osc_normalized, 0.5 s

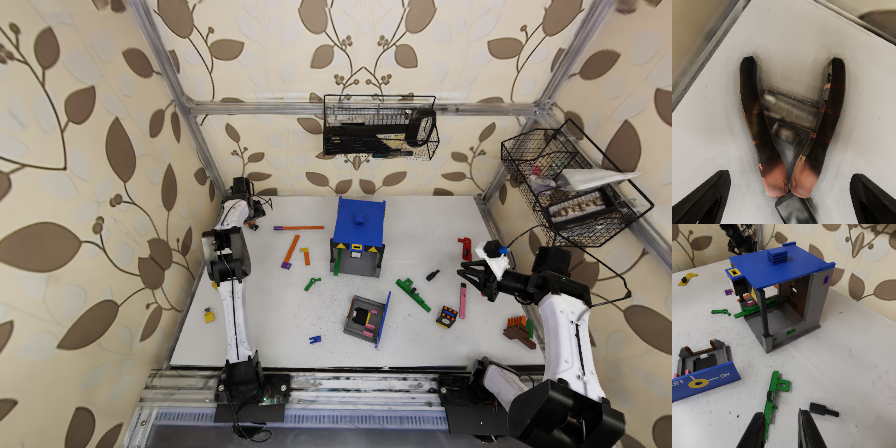R 246 -262 240, 57 70 -43, 77 -64 -1, 20. L 594 438 44, 47 25 -85, 50 -87 3, 85. Camera -127 70 889, 63 1 -78, 1 -100 -1

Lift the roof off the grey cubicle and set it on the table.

[0.000, 0.000, 0.000, 0.000, 0.000, 0.000, 0.56, 0.000, -0.003, 0.004, 0.000, -0.001, 0.000, -0.84]
